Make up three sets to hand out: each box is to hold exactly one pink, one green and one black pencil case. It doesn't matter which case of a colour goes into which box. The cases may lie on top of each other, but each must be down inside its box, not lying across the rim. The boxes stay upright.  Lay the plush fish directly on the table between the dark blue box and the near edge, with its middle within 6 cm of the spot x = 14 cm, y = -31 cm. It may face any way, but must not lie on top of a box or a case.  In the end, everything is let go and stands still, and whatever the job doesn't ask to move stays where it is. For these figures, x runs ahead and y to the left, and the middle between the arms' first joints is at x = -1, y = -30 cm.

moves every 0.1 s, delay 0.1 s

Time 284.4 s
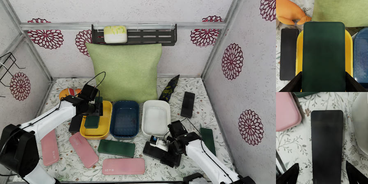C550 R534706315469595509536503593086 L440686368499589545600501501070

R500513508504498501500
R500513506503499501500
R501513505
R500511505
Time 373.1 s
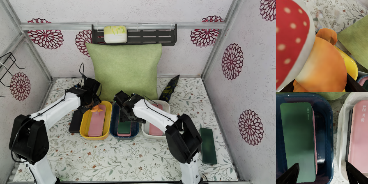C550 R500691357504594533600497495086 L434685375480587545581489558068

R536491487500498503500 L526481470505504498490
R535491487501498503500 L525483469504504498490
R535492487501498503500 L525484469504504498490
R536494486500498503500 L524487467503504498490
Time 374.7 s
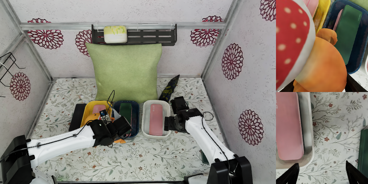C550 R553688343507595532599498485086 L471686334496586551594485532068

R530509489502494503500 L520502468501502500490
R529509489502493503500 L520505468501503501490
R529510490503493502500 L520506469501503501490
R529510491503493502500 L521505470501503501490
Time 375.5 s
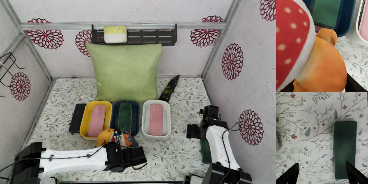C550 R582694335509595530598498480086 L488692311503586551597485519068

R522513495503492503500 L514505485502501499490
R516513497502492503500 L513504490
R512512498503492503500 L513504492
R508511499503493503500 L511503495
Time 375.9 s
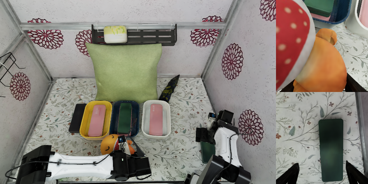C550 R591697332508595530598498480086 L491695307504586551598486517068

R506510500504494503500 L509503496
R503511500503494503500 L508502498
R501510501503495503500 L506502499
R500510501503495503500 L504503499
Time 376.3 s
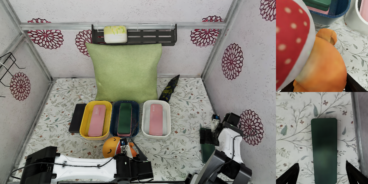C550 R596699331508595530598498482086 L493698305504586551597485517068

R499510501503496503500 L503504500
R498511501503496503500 L501506500
R497511501503496503500 L499508500
R495512502503497503500 L497506500
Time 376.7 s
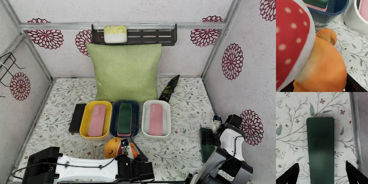C550 R598701330508595530598498483086 L494700305506586551597483517068

R494512502503497503500 L497504500
R493509502503497503500 L498501500
R493507502503497503500 L498501500
R493505503503497503500 L497501500
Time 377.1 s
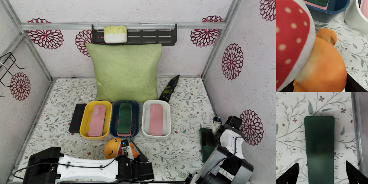C550 R599703330508595530598498483086 L494700305506586551597483517068

R492505502503497503500 L497501500
R492505501503497504500 L497501500
R492505501502497504500 L497501500
R493503501502498503500 L497500500
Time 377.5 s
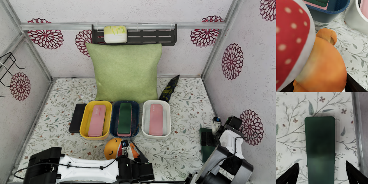C550 R598704330506595531599499484086 L494701305506585552597483517068

R495501502502498502500 L497500500
R497501501 L498500499
hold
hold
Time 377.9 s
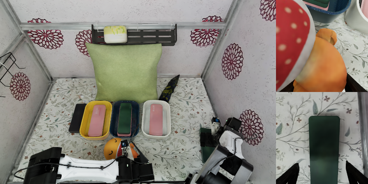C550 R596704331503594533599501485086 L494701305504585552597484518068

hold
hold
hold
R503507500500501499500
R506514501500501498500
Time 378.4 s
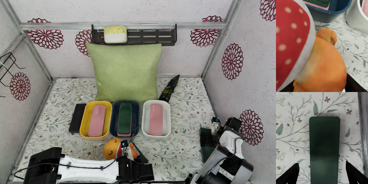C550 R597704331504594533599501485086 L494701305504585552597485517068

R505514500
R505514501
R505512502
R505512502
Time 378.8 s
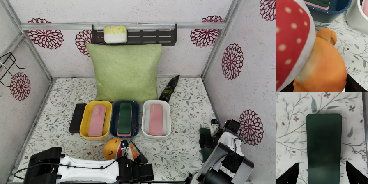C550 R597709331504594534599501485086 L494701305504585552597485517068

R504513500
R504510501
R504509501
R503508501
